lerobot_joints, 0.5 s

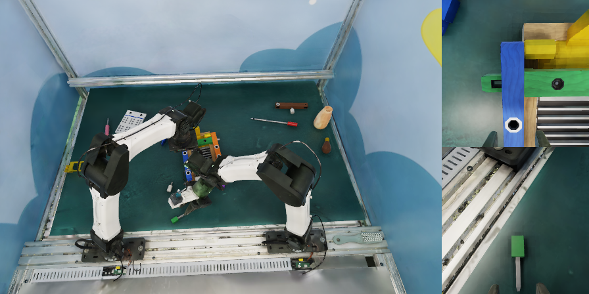R joints 57 106 58 -19 -40 -57, 121 71 54, -38 61 -70, 85 53 0, 27. L joints -38 114 91 -56 -10 -47, 350 74 91, 25 5 -97, 17 -98 0, 29. Camera -196 -40 946, 54 -3 -84, -5 -100 0
{"right_j1.pos": 56.6, "right_j2.pos": 106.2, "right_j3.pos": 57.8, "right_j4.pos": -18.7, "right_j5.pos": -40.4, "right_j6.pos": -57.5, "right_grip.pos": 30, "left_j1.pos": -37.7, "left_j2.pos": 114.2, "left_j3.pos": 90.6, "left_j4.pos": -56.5, "left_j5.pos": -10.5, "left_j6.pos": -46.8, "left_grip.pos": 31}

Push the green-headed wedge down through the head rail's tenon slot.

{"right_j1.pos": 57.6, "right_j2.pos": 109.5, "right_j3.pos": 56.8, "right_j4.pos": -13.8, "right_j5.pos": -40.0, "right_j6.pos": -56.3, "right_grip.pos": 29, "left_j1.pos": -37.5, "left_j2.pos": 114.8, "left_j3.pos": 90.6, "left_j4.pos": -56.7, "left_j5.pos": -10.9, "left_j6.pos": -47.0, "left_grip.pos": 30}
